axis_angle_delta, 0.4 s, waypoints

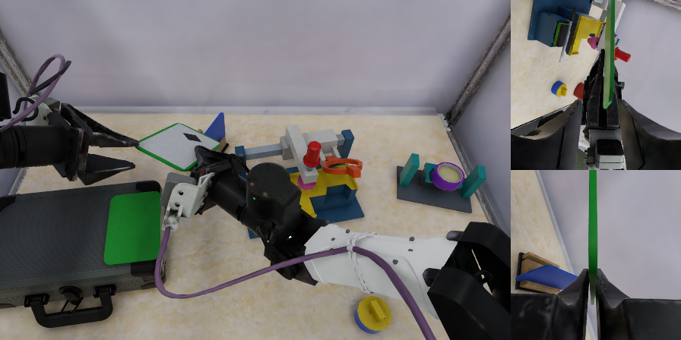R 407 91 242, 64 76 2, 37 -33 87, 4. L 374 197 285, 53 -67 -52, 43 -31 85, 35. Camera 8 5 719, 61 -2 -79, -1 -100 2

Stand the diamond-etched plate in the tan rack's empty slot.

right position: 0.2 0.0 0.0; rotation: 0.91 -0.27 -0.31 0.4; gripper: 0.0
left position: -0.4 0.0 1.2; rotation: 0.20 -0.97 -0.14 3.5; gripper: 3.4
